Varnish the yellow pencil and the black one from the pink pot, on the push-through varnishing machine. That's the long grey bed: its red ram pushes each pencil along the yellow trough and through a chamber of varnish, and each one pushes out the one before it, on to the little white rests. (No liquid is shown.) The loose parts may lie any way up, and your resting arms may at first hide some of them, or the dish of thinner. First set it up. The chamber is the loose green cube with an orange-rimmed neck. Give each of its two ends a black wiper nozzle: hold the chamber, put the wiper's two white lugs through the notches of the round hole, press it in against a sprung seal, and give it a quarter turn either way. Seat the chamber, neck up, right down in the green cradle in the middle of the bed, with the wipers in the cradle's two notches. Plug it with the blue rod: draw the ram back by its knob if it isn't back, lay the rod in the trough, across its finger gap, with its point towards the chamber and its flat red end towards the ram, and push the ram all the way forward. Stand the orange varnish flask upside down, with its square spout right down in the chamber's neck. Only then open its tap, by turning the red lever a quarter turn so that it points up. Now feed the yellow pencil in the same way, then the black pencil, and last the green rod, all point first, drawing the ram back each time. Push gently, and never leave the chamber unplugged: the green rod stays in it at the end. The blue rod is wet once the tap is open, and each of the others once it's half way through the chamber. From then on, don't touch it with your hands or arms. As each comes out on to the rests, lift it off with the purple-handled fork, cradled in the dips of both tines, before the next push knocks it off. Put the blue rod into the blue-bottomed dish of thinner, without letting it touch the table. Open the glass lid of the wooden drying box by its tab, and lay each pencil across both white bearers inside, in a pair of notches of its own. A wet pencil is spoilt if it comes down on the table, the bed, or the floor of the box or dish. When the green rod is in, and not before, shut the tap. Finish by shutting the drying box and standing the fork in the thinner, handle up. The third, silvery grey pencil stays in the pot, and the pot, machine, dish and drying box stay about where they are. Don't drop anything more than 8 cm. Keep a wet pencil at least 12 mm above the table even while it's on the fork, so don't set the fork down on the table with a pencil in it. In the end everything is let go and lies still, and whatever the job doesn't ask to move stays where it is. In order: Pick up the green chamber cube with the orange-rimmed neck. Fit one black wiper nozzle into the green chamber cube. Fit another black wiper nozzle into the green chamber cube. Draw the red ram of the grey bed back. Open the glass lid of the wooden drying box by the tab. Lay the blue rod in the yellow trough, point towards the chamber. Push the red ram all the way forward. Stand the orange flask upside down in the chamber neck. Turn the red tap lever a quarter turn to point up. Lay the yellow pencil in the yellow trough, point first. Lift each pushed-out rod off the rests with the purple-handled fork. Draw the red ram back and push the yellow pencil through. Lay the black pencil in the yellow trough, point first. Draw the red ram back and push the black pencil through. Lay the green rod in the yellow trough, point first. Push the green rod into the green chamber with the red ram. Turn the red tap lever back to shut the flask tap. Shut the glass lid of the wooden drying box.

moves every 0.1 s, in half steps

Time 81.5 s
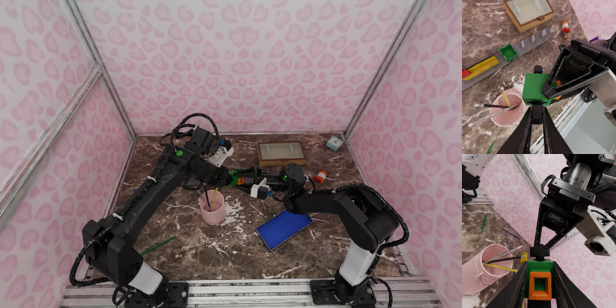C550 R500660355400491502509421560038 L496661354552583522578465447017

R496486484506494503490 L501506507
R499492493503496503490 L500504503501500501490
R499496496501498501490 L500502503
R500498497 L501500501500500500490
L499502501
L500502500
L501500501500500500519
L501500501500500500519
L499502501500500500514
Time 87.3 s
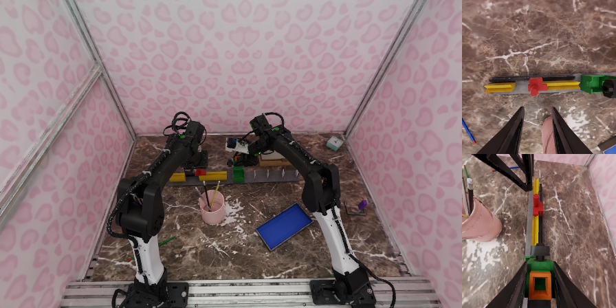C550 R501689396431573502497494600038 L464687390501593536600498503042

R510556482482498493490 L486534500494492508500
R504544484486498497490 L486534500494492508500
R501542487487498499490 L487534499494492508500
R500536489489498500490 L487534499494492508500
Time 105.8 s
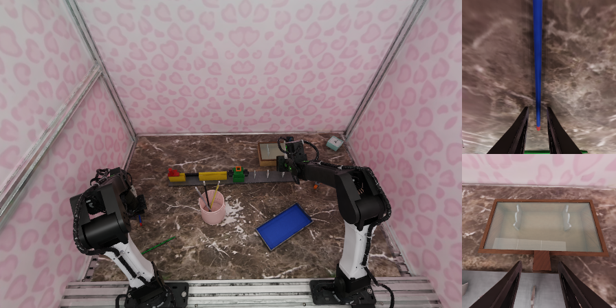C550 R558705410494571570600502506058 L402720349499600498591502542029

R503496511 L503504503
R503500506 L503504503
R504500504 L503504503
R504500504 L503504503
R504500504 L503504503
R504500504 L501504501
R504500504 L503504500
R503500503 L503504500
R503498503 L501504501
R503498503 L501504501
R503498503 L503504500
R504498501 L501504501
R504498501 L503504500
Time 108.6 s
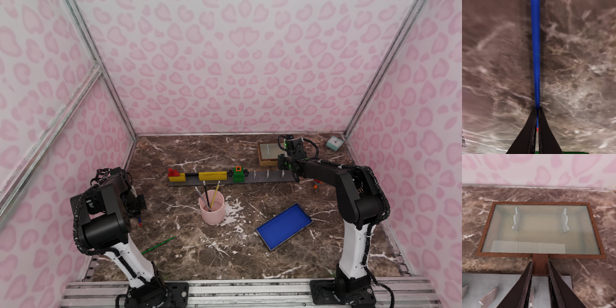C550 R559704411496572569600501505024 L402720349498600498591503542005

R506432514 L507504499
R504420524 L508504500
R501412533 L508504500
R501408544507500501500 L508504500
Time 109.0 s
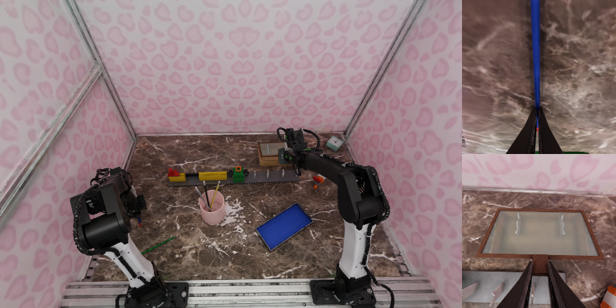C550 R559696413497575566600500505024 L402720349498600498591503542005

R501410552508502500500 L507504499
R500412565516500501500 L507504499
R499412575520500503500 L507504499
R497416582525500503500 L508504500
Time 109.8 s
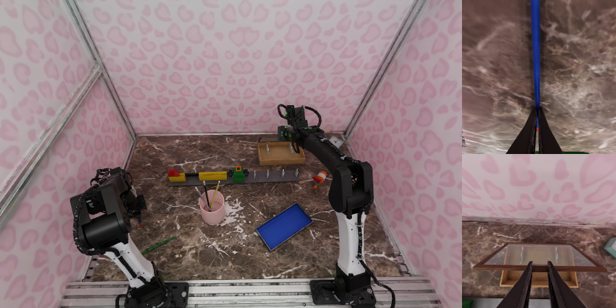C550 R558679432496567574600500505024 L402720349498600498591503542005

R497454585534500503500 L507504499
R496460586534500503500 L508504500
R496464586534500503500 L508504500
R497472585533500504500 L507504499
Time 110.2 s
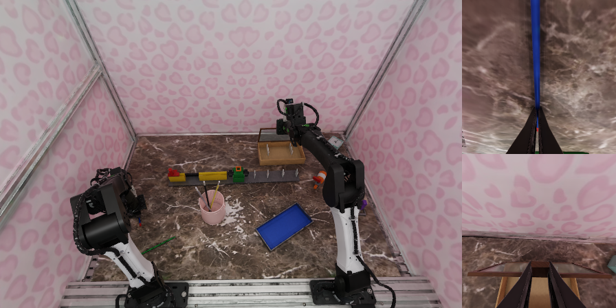C550 R557677444496558582600500505024 L402720349498600498591503542005

R496476583533500504500 L507504499
R497484574528500503500 L507504499
R499488564525500503500 L506504500
R499486547520500503500 L507504499
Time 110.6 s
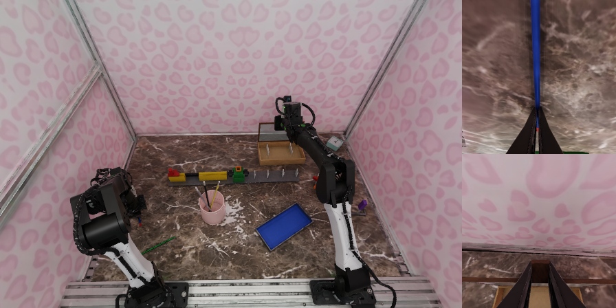C550 R557679453496550587600500505024 L402720349498600498591503542005

R500484534517500503500 L507504499
R500484525514500503500 L507504499
R500484520514500503500 L507504499
R500484520514502503500 L507504499
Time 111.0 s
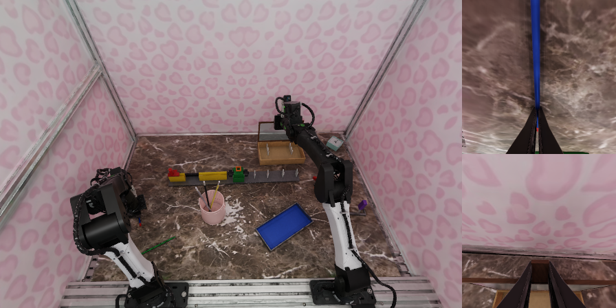C550 R557679455496549587600500505024 L402720349498600498591503542005

R501484518514502503500 L507504499
R501484518514502503500 L506504500
R500484517513500501500 L507504499
R500484517513502501500 L507504499
R500484517513502501500 L507504499
R500484517513500501500 L507504499
R500484517513500501500 L507504499
R500484517513502501500 L507504499
R500484517513502501500 L506504500
R500484517513500501500 L507504499
R500484517513500501500 L507504499
R500484517513502501500 L507504499
R500484517513502501500 L507504499
R500484517513502501500 L507504499
R501484516513500501500 L507504499
R501484516513502501500 L506504500
R500486514510500501500 L506496500
R500490511507500501500 L506488500
R499492507 L510464499500506497496
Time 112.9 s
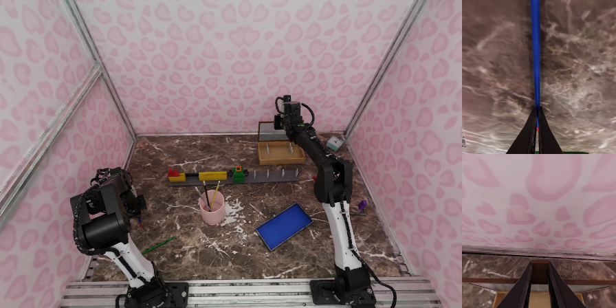C550 R557679455496549587600500505024 L402720349498600498591503542005

R500496503503500500500 L511440500501510499496
R499498501 L528404497503530503496
R500500500500500500500 L540372497507550510496
L557354509516570518496
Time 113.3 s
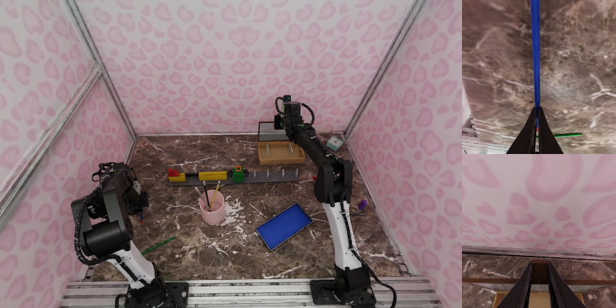C550 R557679455496549587600500505024 L408710349497600501596502527005

L568356514518582524496
R500500500500500500532 L575378535523590528496
R500500500500500500532 L575396555524592530496
R499502499500500500519 L572422581525594531496
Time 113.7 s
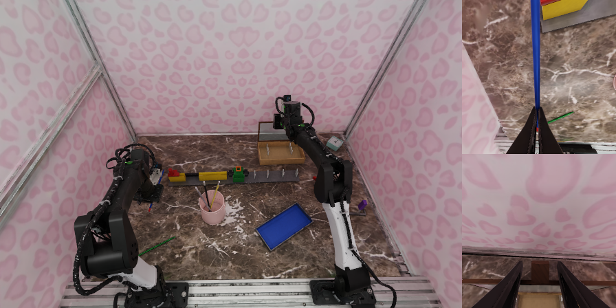C550 R557679455495548588600500505055 L425695355491599515598511481005

L568438599528596531496
R500504497 L561458612530596533496
R501506496 L555476623528594534496
R501500493 L551490624527594535496
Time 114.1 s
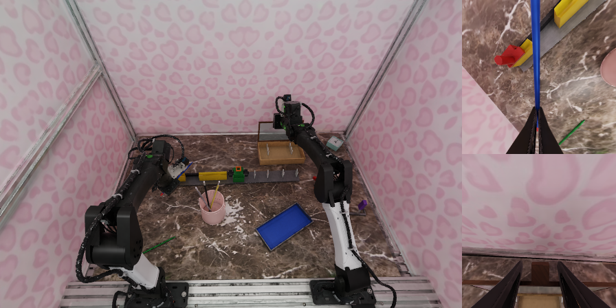C550 R557678456495547588600500505055 L438693369491596528575525438005

R500496492 L551492624527594535496
R500478483 L549488620528594537496
R500460477 L551488619531592537496
R503448472 L544494603528580534496
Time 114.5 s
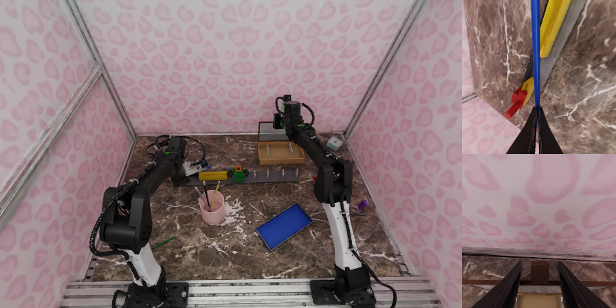C550 R557678455496547588600500505055 L446698381494593537540536416005

R504432467 L538500589524568530496
R504422470 L524502569520548523496
R503420472 L514502557518532516496
R501430476 L504492544518518510496
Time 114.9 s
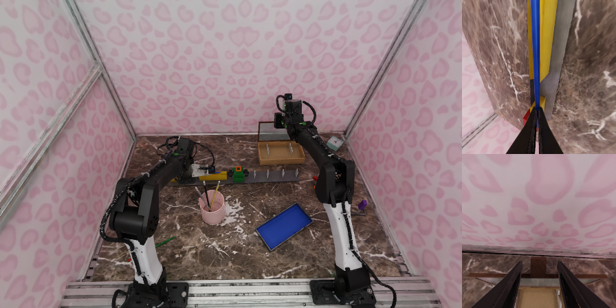C550 R557676453496550587600499505055 L452705389496590543509543410005

R500440477 L499488533516510507496
R500444480 L494486523511504506496
R499446482 L493488518508502506496
R499450482 L493486516507500504496
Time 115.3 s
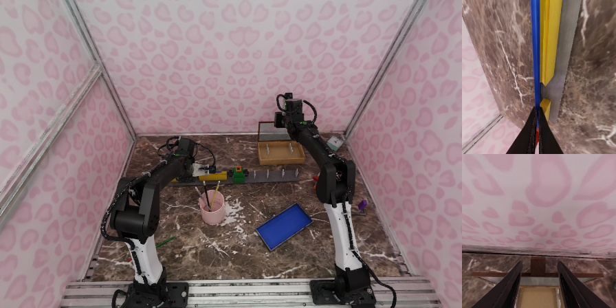C550 R557675453496549587600499504055 L453705391497589545506546411005

R499450482 L492486514507500504496
R499448482 L493486513506500503496
R499448482 L493486513506500503496
R499450482 L492486511506500503496
R499450482 L492486511506500503496
R499450482 L492486511506500503496
R499448482 L492486511506498503496
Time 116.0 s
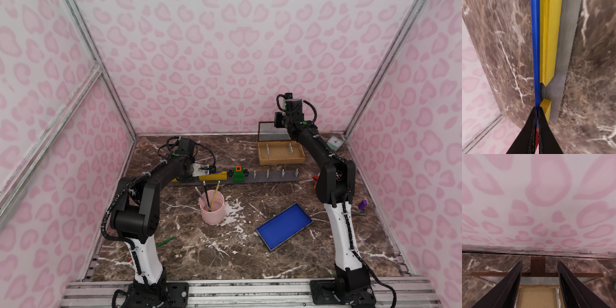C550 R558675453496550587600499504055 L453705391496589546505546411005

R499448482 L492486511506498503496
R499454484 L492488511506498503496
R497466486 L492488511506498503496
R497476489 L493488510
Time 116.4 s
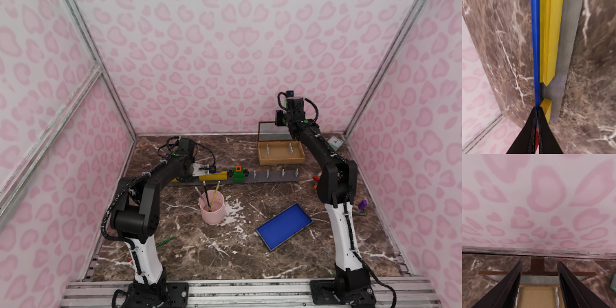C550 R558671452496548587600500504055 L453705391496589546505546411005

R497478489 L493488510
R497476489 L493488510
R497476489 L493488510
R497476489 L493488510
R497476489 L493488510
R497476489 L494488508
R497476489 L494488508
R497476489 L494488508
R496480490 L494488508
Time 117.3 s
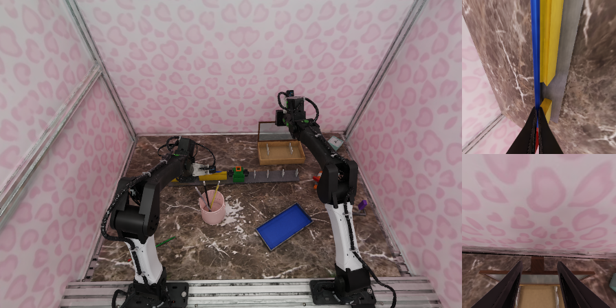C550 R558671452496549587600500504055 L453705391496589546505546412005

R497482492 L494488508
R497482492 L494488508
R497482492 L494490508
R496482490 L497490508
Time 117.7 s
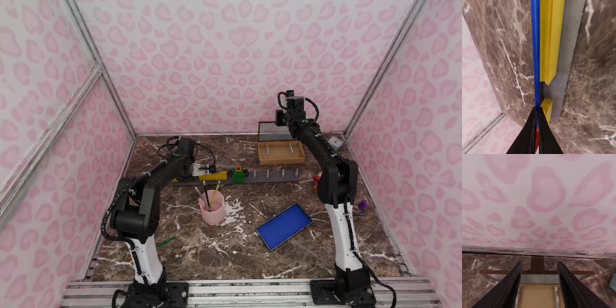C550 R558671452496549587600499504055 L452704391495588547505547412005

R497482492 L497490508
R497482492 L499490507
R497482492 L499490507
R497482492 L499494507
R497482492 L499498507
R496484493 L500508506
R496490493 L500518506
R496500496 L500528503
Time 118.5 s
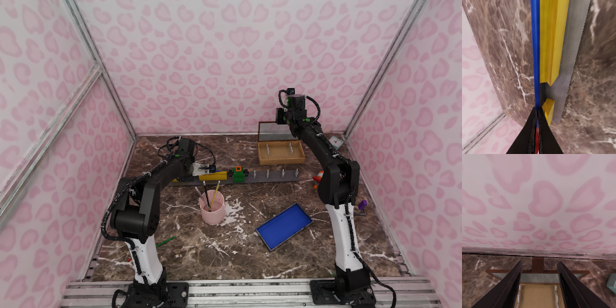C550 R558667451496547588600500505055 L452705392495587548505548413005

R497508497 L501532501499502501496
R499512499 L501526501
R500510500 L501516501
R500510500 L501508501
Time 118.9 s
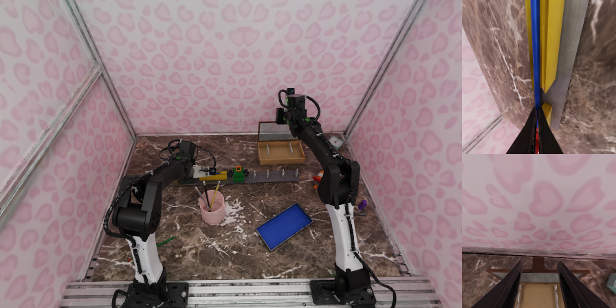C550 R557667451496547588600500505055 L452708392495588547504548412005

R499510499 L503506500
R500510500 L503506500
R500510500 L501506499
R500510500 L501506499
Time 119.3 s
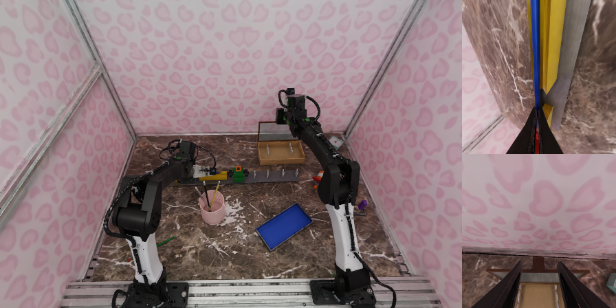C550 R557667451496548588600500505055 L452708393495587548504548413005

R499510499 L500506497
R500510500 L500506497
R500508500 L500506497
R499504501 L500506497
R499504501 L500506497
L500506497
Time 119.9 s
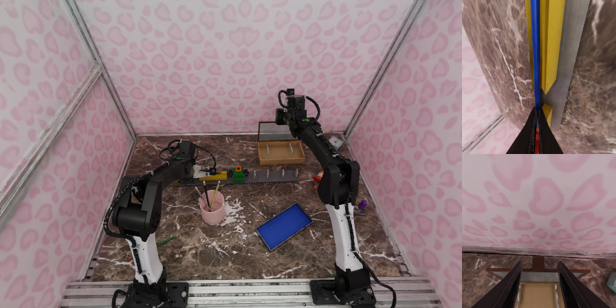C550 R558668451496548588600500505055 L452709392495588548504548412005

L501504499
R499504501
hold
hold
L500502500500500500521
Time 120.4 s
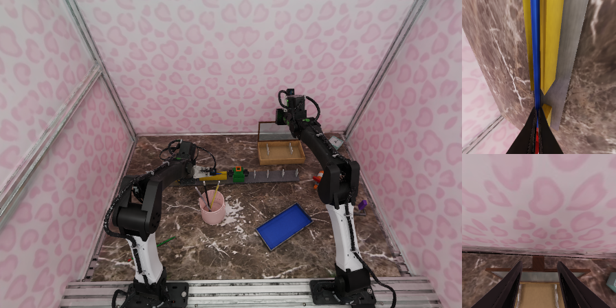C550 R558668451496548587600500505055 L452709392495588548504548412007

L500502500500500500521
L500502500500500500516
hold
hold
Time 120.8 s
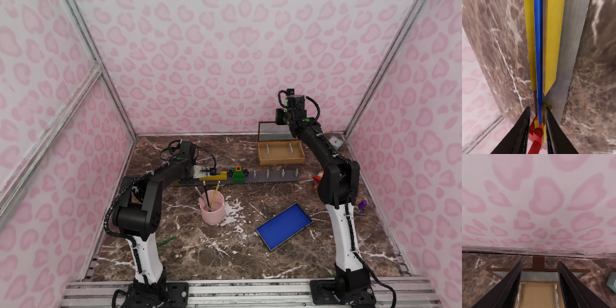C550 R557668451496548588600500505055 L452709392495588548504548413024

hold
R500504500 L501494496
R500506500 L500486492
R500506500 L500468483500496497500
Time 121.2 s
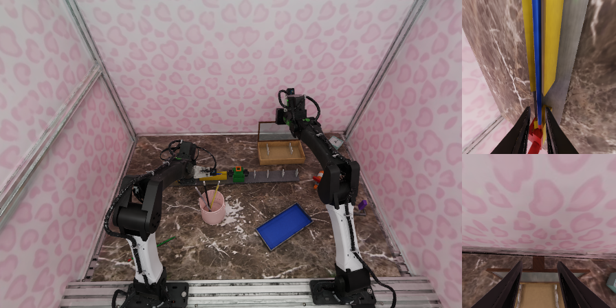C550 R557667451496548588600500505055 L453709392495588548504548412024

R500506500 L496450473499490496500
R500506500 L487432465500468483518
R500506500 L476414462504446470518
R500506500 L465414465506424458510
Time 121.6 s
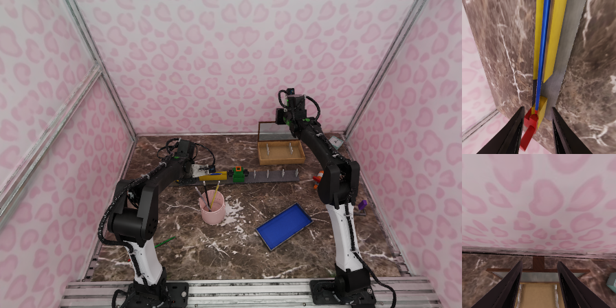C550 R557667451496548588600500505055 L452702388495588547518547414042

R500506500 L456426465504408448500
R500506500 L449442469504400439500
R500506500 L451450473504396436500
R500506500 L456456482507396436500
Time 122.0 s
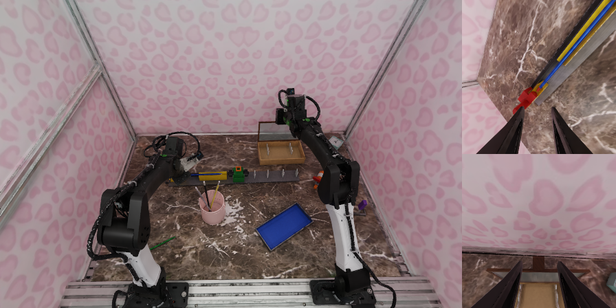C550 R557667451496548588600500505055 L444696386494588547565539435042

R500506500 L460458489510398436500
R500506500 L460466497510400436500
R500506500 L458470503513400436500
R500506500 L460476506511414446500
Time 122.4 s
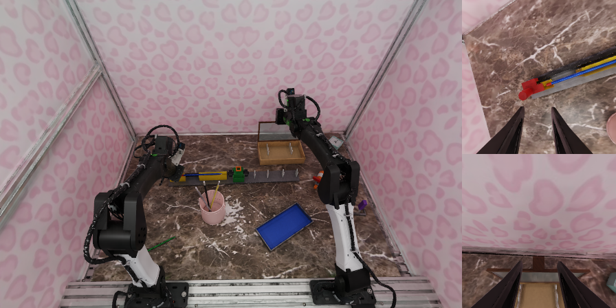C550 R557667451496548588600500505055 L437694386494589546595518476042

R500506500 L463480508511426455500
R500504500 L475482508511448466500
L480482508510464476500
L489484506507478484500
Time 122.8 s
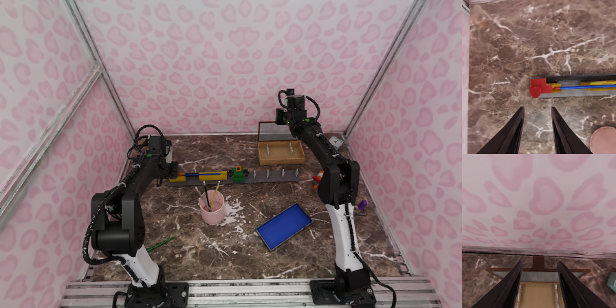C550 R557668451496548588600500505055 L433694387495588547600505502042

L494484506507486490500
L494484506507492493500
L494484506506494494500
L496484504506496494500
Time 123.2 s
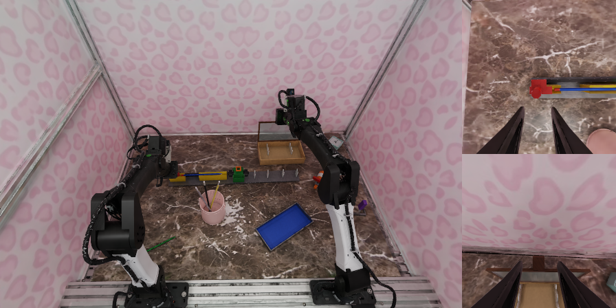C550 R557668451496548588600500505055 L433694387495588547600503505042

L496484504504496496500
L494484503504496496500
L494484503506496497500
L493484504504496496500
L494484503504496496500
L494484503506496497500
L494484503506496497500
L493484504506496497500
L493484504506496497500
L494484503506496497500
L494484503506496497500
L493484504506496497500
L494484503506496497500
L494484503506498497500
L494484503506496497500
L494484503506498497500
L493482504506498497500
L493482504506496497500
L493482504506496497500
L494482503506498497500
L494482503506498497500
L494484503506498497500
L494488506506496497500
L494492508506496497500
L493502516504496496500
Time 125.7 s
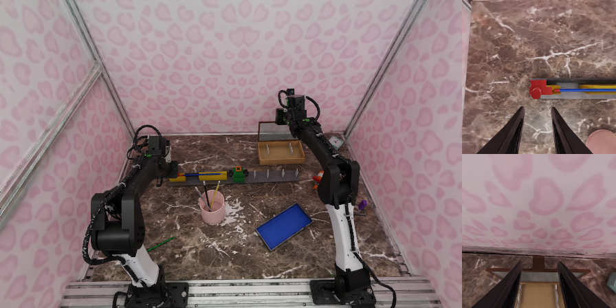C550 R557668451496548588600500505056 L433694387495588548600503505042

L494514520504496496500
L494526525
L493528530504496496500
L493524530506498497500
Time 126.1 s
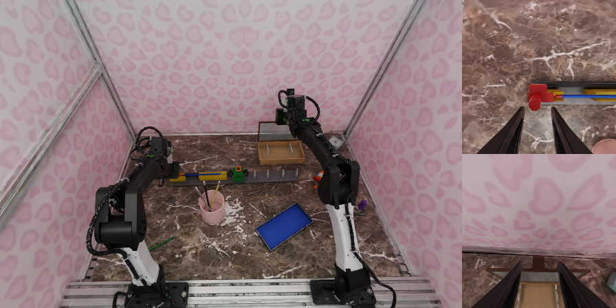C550 R557668451496548588600500505056 L433700390495588547600502505042

L494522528506498497500
L493510524507498496500
L494502520507498496500
L494494514507498496500
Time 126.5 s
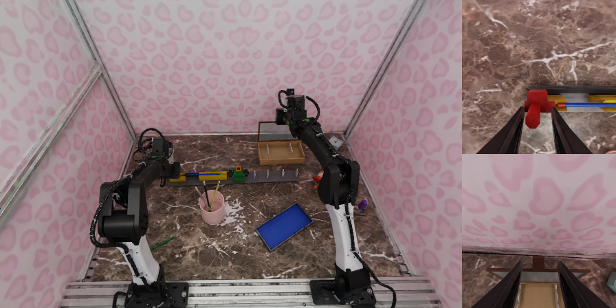C550 R557668451496548588600500505056 L433703392496588547600502505042

L493492510506496497500
L493494507
L493494504
L493494504
L493496504
L493496504
L493496504
L493496504
L493496504
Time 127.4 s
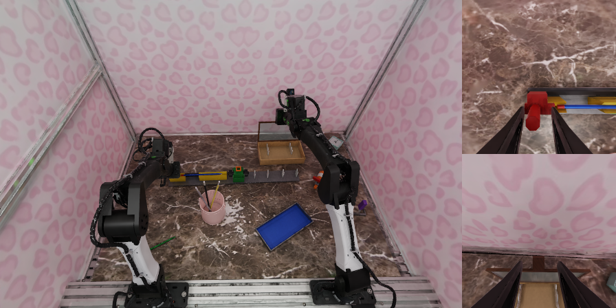C550 R557668451496548588600500505056 L433703393496587549600502505042

L494496503
L494496503
L499496501
hold
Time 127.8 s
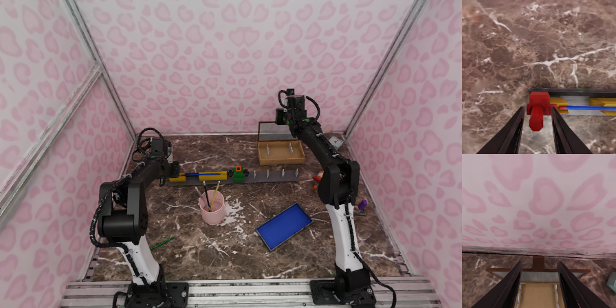C550 R557668451496548588600500505056 L432703393495587549600501507042

L501496501
L501496501
L501496501
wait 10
L506498503500502500486
L511498503500502500486
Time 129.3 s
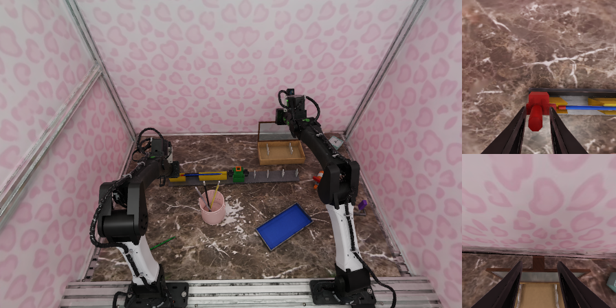C550 R557668451496548588600500505056 L432703393496587549600501507033

L517498503500502500492
L520498503
L523498503
L527498504
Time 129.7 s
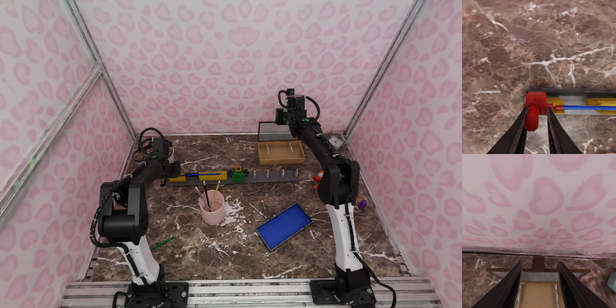C550 R557668451496548588600500505056 L434703393496587549600500507029

L527498504
L530498504
L530498504
L530498504
